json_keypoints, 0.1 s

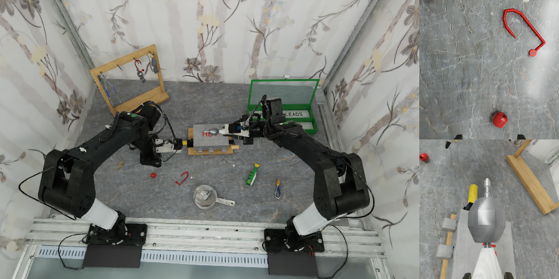R 336 -64 178, 19 87 -46, 87 6 49, 24. L 249 187 99, -1 -20 -98, -98 -17 4, 38. Camera -149 -6 903, 53 0 -85, 3 -100 1
{"right": {"points": [312.7, -168.4, 233.3, 317.1, -65.9, 167.5, 355.0, -63.0, 188.8]}, "left": {"points": [250.0, 211.1, 216.0, 220.3, 181.8, 99.8, 277.7, 191.8, 97.3]}}

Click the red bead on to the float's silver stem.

{"right": {"points": [312.7, -168.4, 233.3, 327.4, -65.1, 173.2, 344.7, -63.8, 183.1]}, "left": {"points": [238.5, 216.7, 205.3, 208.1, 201.9, 86.6, 265.2, 209.7, 85.0]}}
